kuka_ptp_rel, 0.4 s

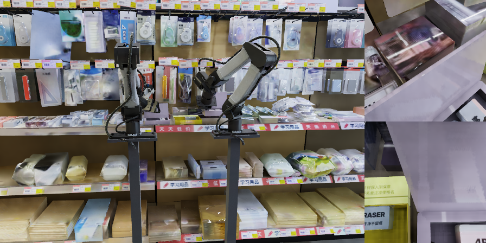R joints 39 56 21 -16 28 30, 242 -135 68, 73 -2 -68, -2 -100 0, 9. L joints -1 61 11 14 28 18, 276 145 66, 71 -48 -52, -56 -83 0, 92. Camera -1194 157 329, 97 -12 -22, -12 -99 0

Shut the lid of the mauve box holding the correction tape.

R: GRIP(0.0)
L: PTP_REL {A1 -0.54, A2 -0.01, A3 0.18, A4 -0.90, A5 0.59, A6 0.26}
L: GRIP(92.4)
